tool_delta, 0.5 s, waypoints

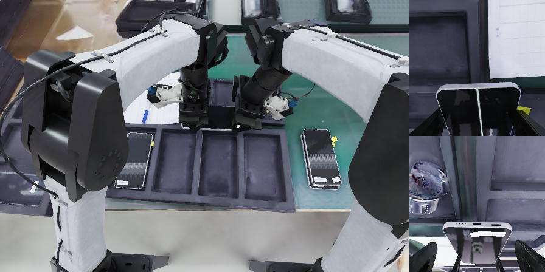R 75 476 317, -34 94 3, -6 1 -100, 92. L -30 487 321, -2 100 -1, 7 1 100, 76. Camera 572, -1 88 47, 100 2 0

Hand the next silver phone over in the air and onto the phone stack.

R506501512497501501501 L500500500500500500479
